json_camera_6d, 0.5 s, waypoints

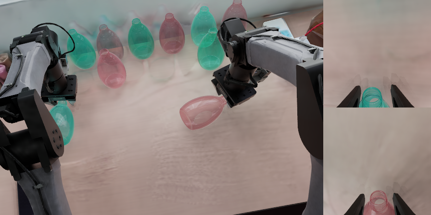R 180 -26 786, -2 41 91, 49 80 -35, 45. L -290 -17 842, -7 49 87, 99 -5 11, 46. Camera 706, -11 -51 -85
{"right": {"position": [0.180, -0.026, 0.786], "rotation": [0.870, -0.440, 0.222, 0.492, 0.798, -0.349], "gripper": 0.045}, "left": {"position": [-0.290, -0.017, 0.842], "rotation": [-0.100, -0.868, 0.487, 0.992, -0.052, 0.111], "gripper": 0.046}}

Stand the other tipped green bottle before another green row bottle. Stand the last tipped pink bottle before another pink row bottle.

{"right": {"position": [0.180, -0.020, 0.792], "rotation": [0.860, -0.458, 0.223, 0.509, 0.796, -0.326], "gripper": 0.045}, "left": {"position": [-0.293, -0.013, 0.842], "rotation": [-0.095, -0.868, 0.487, 0.993, -0.049, 0.106], "gripper": 0.045}}
